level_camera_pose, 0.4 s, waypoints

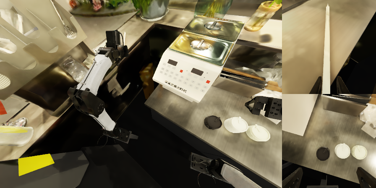R 424 410 118, 15 88 44, 95 -1 -31, 95. L -190 413 570, -1 57 82, 100 0 2, 27. Camera 729, -13 88 46, 99 15 0
R606602280515588544595499469095 L453603392499557582600500502027

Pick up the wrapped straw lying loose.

L452605391498560580600501502026
